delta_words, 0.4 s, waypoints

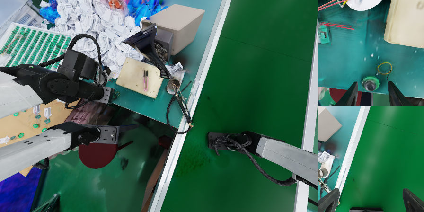R 363 136 184, 0 90 44, 100 3 -5, 94. L -249 419 122, 4 99 14, 98 0 -22, 45. Camera 442, -2 99 17, 100 2 0

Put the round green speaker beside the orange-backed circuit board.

R right 0 L left 3 down 10 near 5 tipnear 1 ccw 1 open 1
